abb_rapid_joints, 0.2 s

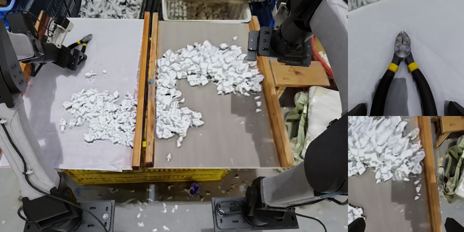R joints -6 85 83 -66 3 3, 331 -267 613, 37 -7 -93, -16 -99 1, 92. L joints 18 127 82 -6 33 35, 530 307 430, 66 -36 -66, -49 -87 -2, 91. Camera -87 -2 1063, 49 -4 -87, -3 -100 3
T_ROB_R: MoveAbsJ [-6.0,84.6,83.4,-66.4,2.9,3.1], vmax, fine, tool0;
T_ROB_R: g_MoveTo 91.7;
T_ROB_L: MoveAbsJ [17.7,127.1,82.4,-6.1,33.2,35.0], vmax, fine, tool0;
T_ROB_L: g_MoveTo 91.2;

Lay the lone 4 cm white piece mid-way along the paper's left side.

T_ROB_R: MoveAbsJ [-6.2,84.6,83.7,-64.8,2.7,3.4], vmax, fine, tool0;
T_ROB_R: g_MoveTo 91.9;
T_ROB_L: MoveAbsJ [17.7,126.9,82.1,-6.2,34.1,34.1], vmax, fine, tool0;
T_ROB_L: g_MoveTo 92.0;
